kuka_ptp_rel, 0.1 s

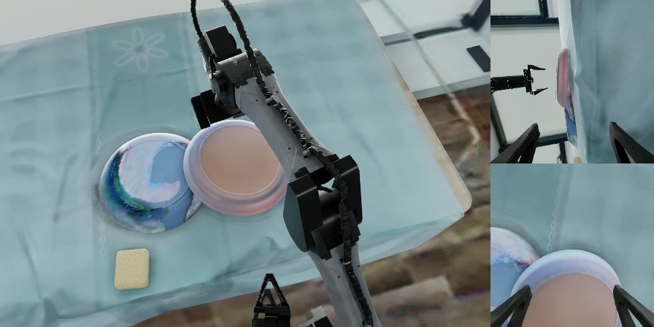R joints 13 142 140 -64 1 4, 561 -107 118, 40 6 -91, 15 -99 0, 93. L joints -83 130 35 72 -68 70, 196 -107 25, 96 -24 -15, -14 6 -99, 79. Camera 54 -25 809, 47 -12 -88, -25 -97 0

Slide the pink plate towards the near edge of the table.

R: PTP_REL {A1 -0.01, A2 0.10, A3 0.25, A4 -0.15, A5 0.00, A6 -0.01}
L: PTP_REL {A1 0.06, A2 0.03, A3 -0.05, A4 0.18, A5 0.05, A6 0.08}
L: GRIP(78.6)
